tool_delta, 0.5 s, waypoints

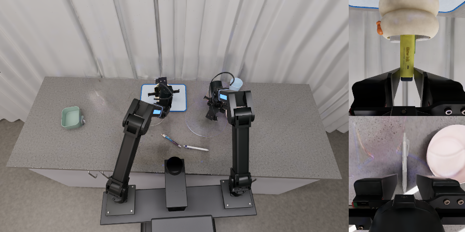R 260 1052 645, 20 94 27, 82 -1 -57, 34. L -66 957 734, -12 33 94, -99 0 -13, 22. Camera 1116, 0 87 49, 100 0 0

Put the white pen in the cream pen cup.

R459494540500500500466 L543488516501500500478
